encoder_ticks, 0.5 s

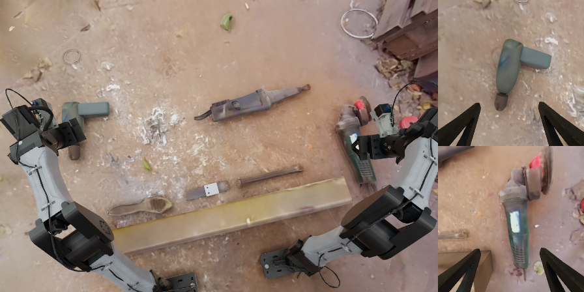R joints -55 106 89 -62 -18 -48, 265 -491 137, 35 3 -94, -9 -99 -6, 92. L joints 24 126 111 -44 8 12, 513 400 128, 52 7 -85, 17 -99 2, 91. Camera 99 10 949, 31 -7 -95, -23 -97 0
1418,3256,3059,1345,1846,1504,92,2319,3483,3308,1546,2142,2179,91

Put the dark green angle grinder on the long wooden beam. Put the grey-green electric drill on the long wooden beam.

1410,3286,3066,1375,1814,1444,92,2327,3562,3360,1561,2195,2241,92
